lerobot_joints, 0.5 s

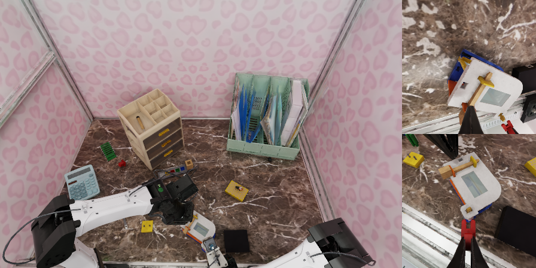R joints 111 73 35 -46 45 81, 44 -83 90, 64 31 -71, 45 -89 1, 9. L joints -56 93 65 -48 9 -54, 162 9 99, -1 -28 -96, -6 -96 28, 0. Camera -103 -57 912, 63 2 -77, 1 -100 -1
{"right_j1.pos": 111.2, "right_j2.pos": 73.2, "right_j3.pos": 34.9, "right_j4.pos": -46.3, "right_j5.pos": 45.2, "right_j6.pos": 81.1, "right_grip.pos": 9, "left_j1.pos": -56.2, "left_j2.pos": 93.1, "left_j3.pos": 64.6, "left_j4.pos": -47.7, "left_j5.pos": 9.1, "left_j6.pos": -54.3, "left_grip.pos": 0}

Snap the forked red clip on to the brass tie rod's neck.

{"right_j1.pos": 111.2, "right_j2.pos": 73.2, "right_j3.pos": 34.9, "right_j4.pos": -46.3, "right_j5.pos": 45.0, "right_j6.pos": 81.1, "right_grip.pos": 0, "left_j1.pos": -56.2, "left_j2.pos": 94.3, "left_j3.pos": 64.9, "left_j4.pos": -48.5, "left_j5.pos": 8.6, "left_j6.pos": -54.8, "left_grip.pos": 0}
